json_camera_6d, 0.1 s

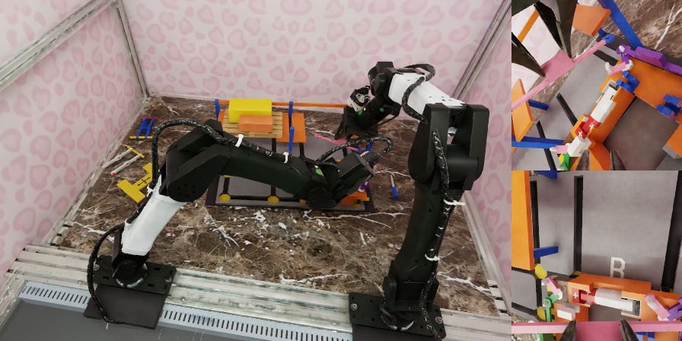R 248 -93 898, -40 41 82, 91 28 31, 31. L 210 0 840, 30 -26 92, 56 83 5, 16. Camera 746, 0 -67 -74
{"right": {"position": [0.248, -0.093, 0.898], "rotation": [0.105, -0.870, 0.482, 0.910, 0.279, 0.306], "gripper": 0.031}, "left": {"position": [0.210, 0.000, 0.840], "rotation": [0.774, -0.497, -0.393, 0.558, 0.829, 0.049], "gripper": 0.016}}

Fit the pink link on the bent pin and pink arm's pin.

{"right": {"position": [0.236, -0.091, 0.897], "rotation": [0.101, -0.862, 0.497, 0.884, 0.307, 0.353], "gripper": 0.000}, "left": {"position": [0.210, 0.000, 0.840], "rotation": [0.774, -0.497, -0.393, 0.557, 0.829, 0.050], "gripper": 0.016}}
